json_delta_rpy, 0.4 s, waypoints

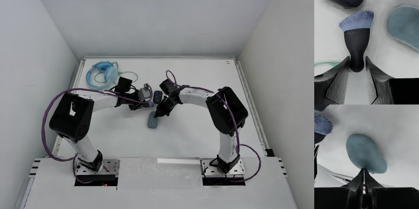R 273 18 47, 4 45 -89, -57 -72 -39, 0. L 343 110 44, 29 -62 -73, -95 -30 -12, 25. Camera -110 13 856, 49 0 -87, 0 -100 0

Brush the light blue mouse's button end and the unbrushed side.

{"right": {"position": {"x": -9.7, "y": -16.6, "z": -22.8}, "rotation": {"roll": -5.8, "pitch": 1.9, "yaw": -0.1}}, "left": {"position": {"x": -5.6, "y": 1.0, "z": -1.2}, "rotation": {"roll": 0.4, "pitch": 0.8, "yaw": -2.2}, "grip": 0.00}}
